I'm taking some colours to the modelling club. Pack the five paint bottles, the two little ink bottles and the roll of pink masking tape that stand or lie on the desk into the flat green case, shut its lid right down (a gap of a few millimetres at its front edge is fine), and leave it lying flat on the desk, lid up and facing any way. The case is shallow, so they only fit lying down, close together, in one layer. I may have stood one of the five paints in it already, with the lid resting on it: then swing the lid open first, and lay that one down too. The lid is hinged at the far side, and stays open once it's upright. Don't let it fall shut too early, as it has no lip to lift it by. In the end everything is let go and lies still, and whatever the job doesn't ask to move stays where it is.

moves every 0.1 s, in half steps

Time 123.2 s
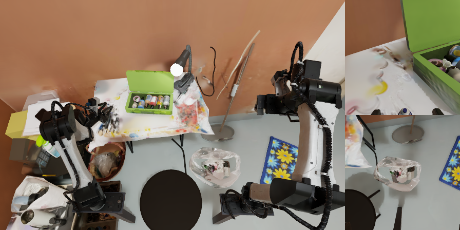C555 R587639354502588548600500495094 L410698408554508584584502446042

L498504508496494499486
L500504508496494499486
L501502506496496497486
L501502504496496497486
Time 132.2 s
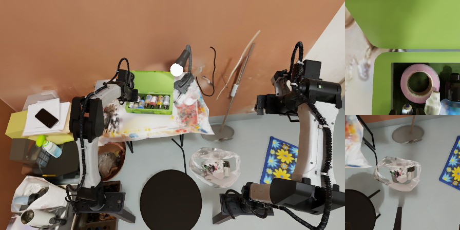C555 R587639354502588548600500495094 L439703424503586551600500494017

L520508494
L518512493496502501490
L518512493
L518512493
L511512494
L507512495
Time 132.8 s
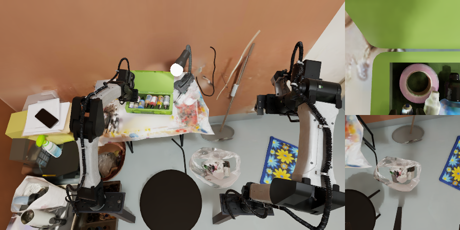C555 R587639354502588548600500495094 L439703424503587550600500494017

L503512496496502501490
L496514497494502501490
L496512497494502501490
L499512496
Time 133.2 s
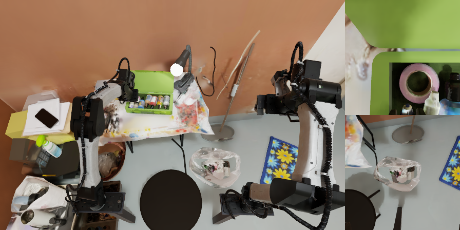C555 R587639354502588548600500495094 L439703424503587549600500494017

L497512495
L498512498
L498510498
L498510498
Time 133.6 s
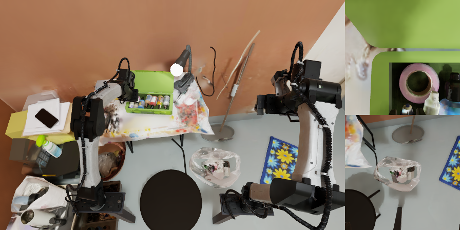C555 R587639354502588548600500495094 L439703424503588548600500494017

L498510498
L498510498
L498510498
L498510498
L498510498
L498510498
L498508498
L498508498
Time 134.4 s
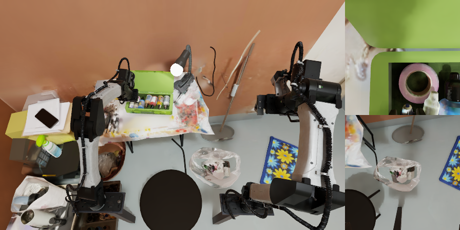C555 R587639354502588548600500495094 L439703424504588548600499494017

L498508498
L498508498
L496508497
L496508497
L496506497498498502514
L499502496498500502508
L498498498500498502505
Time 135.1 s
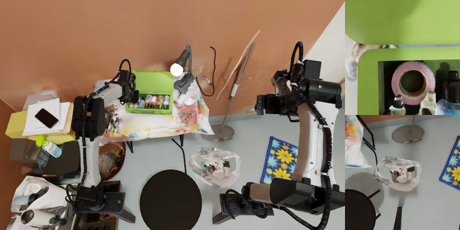C555 R587639354502588548600500495094 L441706423506589546600498492026

L492484500
L490466498503496505500
L489446496
L490410490505500505500
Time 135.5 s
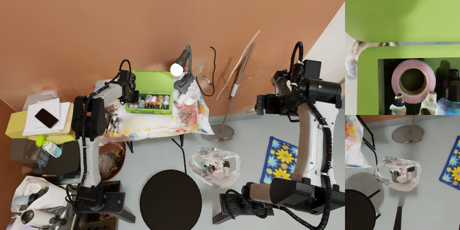C555 R587639354502588548600500495094 L441706422505589544600498492025

L490376488507502507500
L494356499515514515500
L495356513523514515500
L497346524533522519500
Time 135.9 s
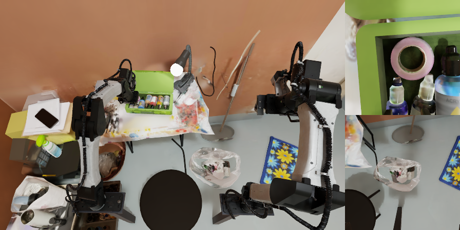C555 R587639354502588548600500495094 L440704418504593536599501486025

L497356526533516517500
L498360530534510513500
L500352533540518516500
L498358532538514514500
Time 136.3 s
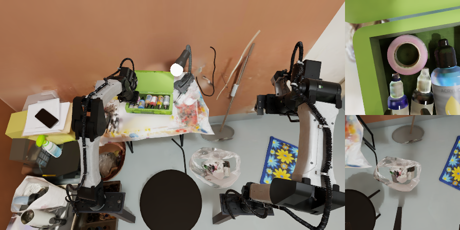C555 R587639354502588548600500495094 L441702417503593536597505478025

L496360532538510512500
L497354534540516516500
L497360534538512514500
L499350535541522520500
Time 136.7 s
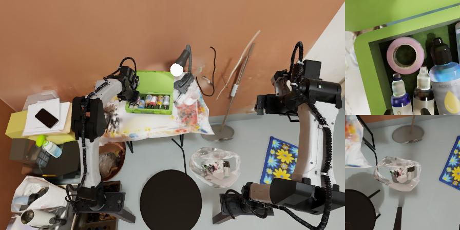C555 R587639354502588548600500495094 L441700417502593537595510470025

L500352533542516517500
L498356532540510512500
L496360532539504508500
L498356532540512514500
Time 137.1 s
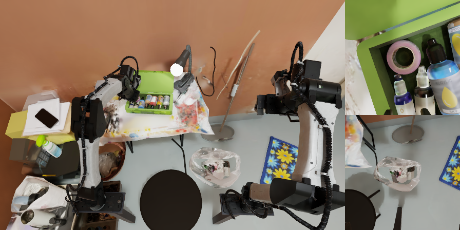C555 R587639354502588548600500495094 L441698418501592539591515463025

L498360532538512512511
L498360532539508510511
L499350535542516515507
L498352532542512513500
